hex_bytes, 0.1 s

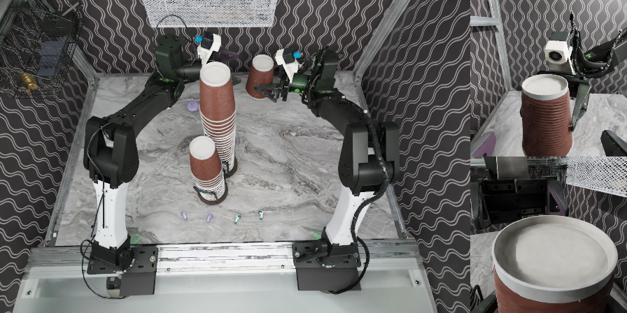R 83 582 541, -96 9 27, 28 2 96, 76. L 3 535 536, 100 1 7, 7 -2 -100, 90. Camera 830, 0 90 43, 100 0 0

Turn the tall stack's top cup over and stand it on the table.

8008008008008008002EA800800800800800800000
